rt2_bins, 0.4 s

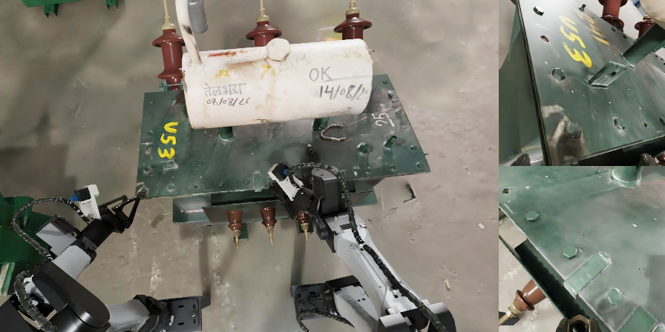R 293 -103 61, 54 61 -57, 72 -69 -6, 14. L 307 302 40, 78 -55 -30, -28 -74 62, 70. Camera 58 -22 803, 38 -2 -92, -10 -100 -1

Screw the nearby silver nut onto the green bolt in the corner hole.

0 122 165 128 131 129 136 230 122 131 131 102 138 138 60
